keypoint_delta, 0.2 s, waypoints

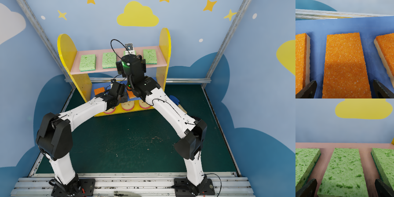R -79 373 545, -17 14 98, 98 -3 17, 92. L -197 637 533, -17 66 73, 98 4 20, 92. Camera 800, 1 78 63, 100 -2 0

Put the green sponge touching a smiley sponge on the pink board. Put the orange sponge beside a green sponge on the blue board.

R518474433499531495509533493 L505473426515490505505498511
